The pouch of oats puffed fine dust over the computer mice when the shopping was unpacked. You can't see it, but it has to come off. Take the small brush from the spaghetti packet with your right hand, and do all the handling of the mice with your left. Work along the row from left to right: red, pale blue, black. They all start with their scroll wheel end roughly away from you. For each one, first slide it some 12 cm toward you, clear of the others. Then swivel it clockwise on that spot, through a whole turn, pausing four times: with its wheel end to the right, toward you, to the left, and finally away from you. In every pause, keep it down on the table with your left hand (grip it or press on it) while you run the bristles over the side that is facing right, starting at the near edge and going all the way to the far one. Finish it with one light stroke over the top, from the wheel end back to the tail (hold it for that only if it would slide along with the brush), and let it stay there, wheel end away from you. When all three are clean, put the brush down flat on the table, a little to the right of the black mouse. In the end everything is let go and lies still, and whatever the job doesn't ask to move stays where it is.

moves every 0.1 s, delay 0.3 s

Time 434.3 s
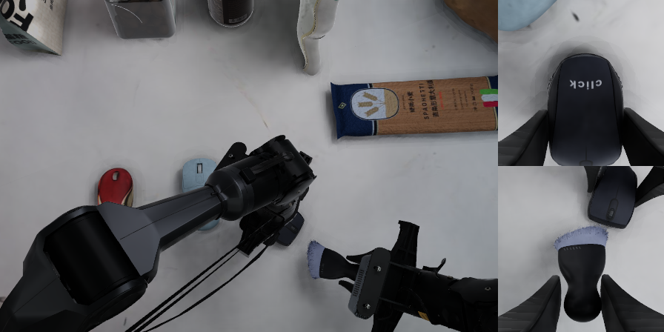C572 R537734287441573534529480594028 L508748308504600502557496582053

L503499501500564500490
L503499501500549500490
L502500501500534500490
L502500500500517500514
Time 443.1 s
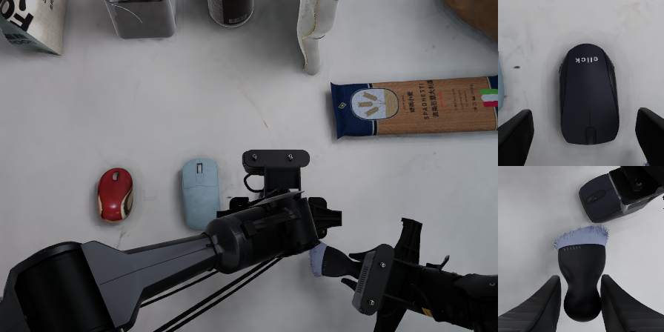C572 R538734287440573533529482594028 L510739307504597525600497499077

L503514506500495500500
L501524505499496501500
L500528502
L501527502
L502520501
L500515500
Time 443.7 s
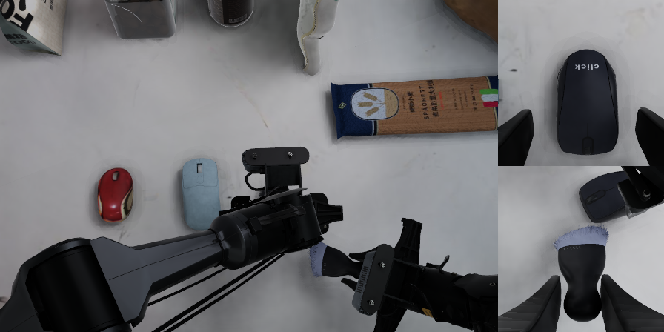C572 R538734287440573533529482594028 L510742309502597525600497504077

L499511499499500500483
L499509499499500500483
L499509499499500500491
L499509498
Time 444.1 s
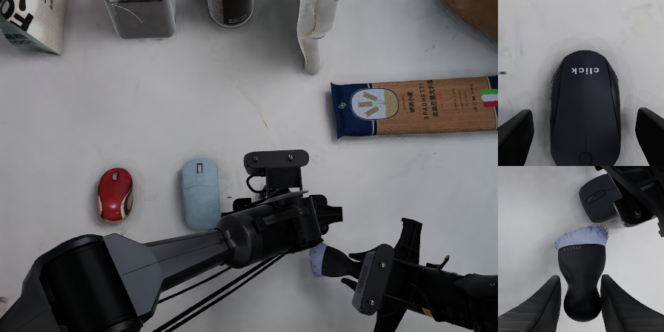C572 R538734287440573533529482594028 L511746310502597525600497504073

L499509498
L499507498
L500504499500500500484
L500502500500500500484
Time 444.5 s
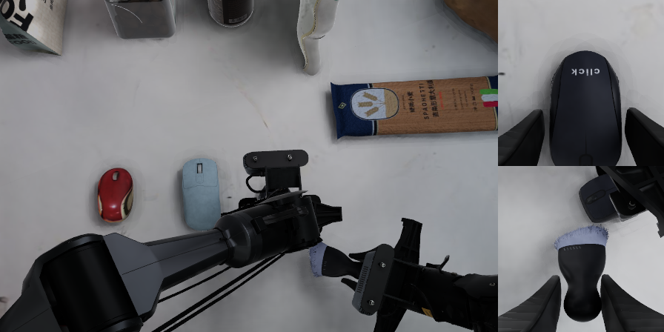C572 R538734287440573533529482594028 L511747310502597525600496504061

L500501500500500500492
L500500500500500500492
L500500500500500500492
L500500500500508500490
